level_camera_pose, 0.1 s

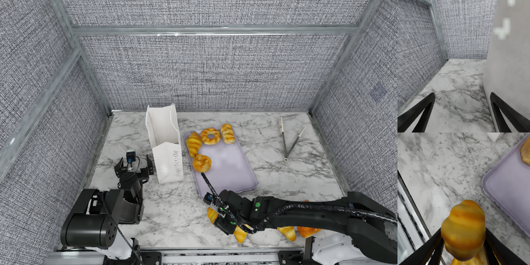R 74 820 257, -42 87 24, 49 0 87, 60. L -262 746 464, -21 14 97, 98 8 20, 93. Camera 880, 0 78 63, 100 0 0
R519705314458587524549500587060 L434687366479514597598508520093

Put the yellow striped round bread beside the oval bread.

R519711313457585530558501581057
